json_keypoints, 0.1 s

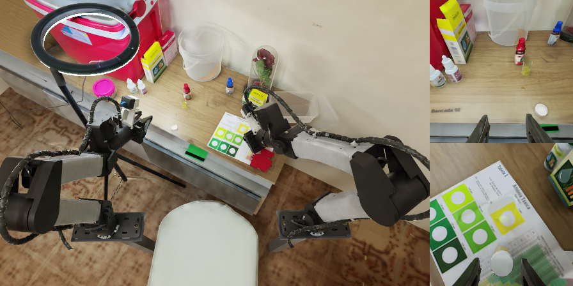R 280 -137 48, 50 30 -81, 52 -86 0, 43. L 334 215 95, 82 -43 -38, -46 -89 1, 39. Camera -147 -20 827, 46 1 -89, -1 -100 -1
{"right": {"points": [220.0, -173.7, 145.3, 263.9, -110.4, 48.0, 296.4, -164.4, 48.0]}, "left": {"points": [235.4, 266.6, 140.0, 320.0, 188.5, 95.1, 347.5, 241.1, 94.6]}}

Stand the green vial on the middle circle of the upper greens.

{"right": {"points": [228.6, -169.9, 138.9, 269.0, -108.6, 38.8, 301.7, -163.0, 38.9]}, "left": {"points": [235.4, 266.6, 140.0, 320.3, 189.0, 95.1, 347.3, 240.6, 94.7]}}
